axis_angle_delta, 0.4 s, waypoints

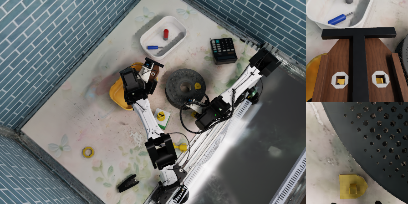R 99 -54 42, 35 4 -94, 14 -99 1, 36. L 387 -11 163, 18 -70 -69, -98 -21 -4, 84. Camera 72 344 1417, 17 -21 -96, -79 -62 0

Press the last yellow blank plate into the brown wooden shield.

right position: 0.9 0.2 -2.2; rotation: 0.88 0.47 0.10 0.9; gripper: 3.6
left position: 0.0 0.0 0.0; gripper: 4.3
